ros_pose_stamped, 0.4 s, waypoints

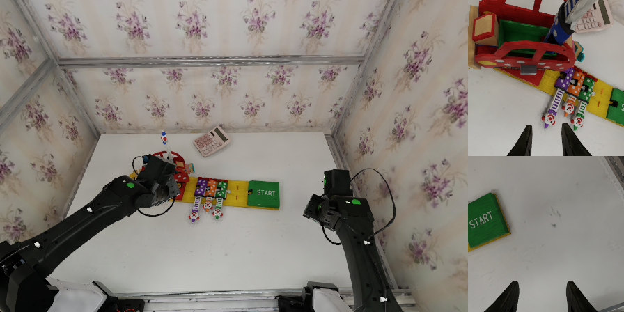R 237 -333 162, 42 -5 -91, -47 -87 -16, 50. L 320 141 182, 60 -7 -80, 27 -92 29, 30. Camera -126 -59 878, 65 -2 -76, -2 -100 1
right_pose: {position: {x: 0.2373, y: -0.3325, z: 0.1620}, orientation: {x: -0.943, y: 0.255, z: -0.212, w: 0.029}}
right_gripper: {position: 0.0496}
left_pose: {position: {x: 0.3197, y: 0.1411, z: 0.1820}, orientation: {x: 0.931, y: 0.179, z: 0.303, w: 0.095}}
left_gripper: {position: 0.0302}

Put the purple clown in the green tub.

right_pose: {position: {x: 0.2373, y: -0.3328, z: 0.1618}, orientation: {x: -0.943, y: 0.255, z: -0.212, w: 0.028}}
right_gripper: {position: 0.0497}
left_pose: {position: {x: 0.3413, y: 0.0700, z: 0.0569}, orientation: {x: 0.938, y: -0.055, z: 0.341, w: 0.017}}
left_gripper: {position: 0.0298}
